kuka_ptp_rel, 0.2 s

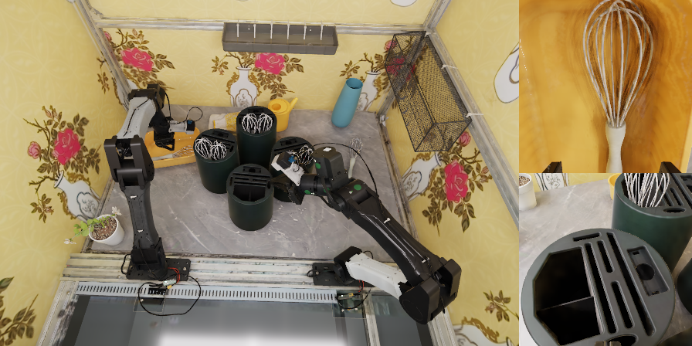R joints 33 55 51 -30 -32 -19, 203 -67 253, 30 83 -48, 94 -34 -1, 2. L joints 5 130 122 -78 4 83, 458 331 106, 8 -7 -99, -98 -20 -7, 55. Camera -199 -27 941, 53 1 -85, 3 -100 1

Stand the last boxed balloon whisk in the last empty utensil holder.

R: GRIP(1.4)
L: PTP_REL {A1 -0.87, A2 3.02, A3 -1.35, A4 2.85, A5 0.21, A6 -1.00}
L: GRIP(55.9)
